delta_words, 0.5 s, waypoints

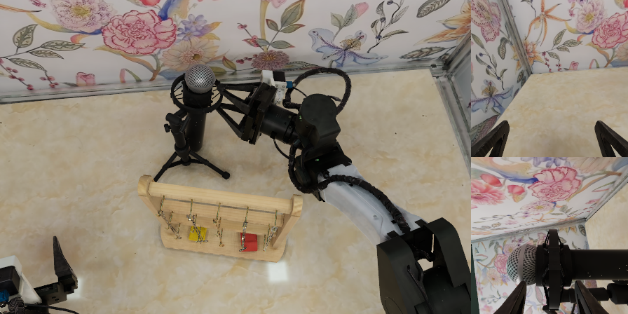R -27 592 371, -90 -4 44, -13 98 -18, 49. L -352 624 97, -31 9 95, 94 19 29, 93. Camera 766, -1 92 39, 100 1 0

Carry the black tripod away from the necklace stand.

R left 6 down 2 near 3 tipaway 0 open 1 L right 0
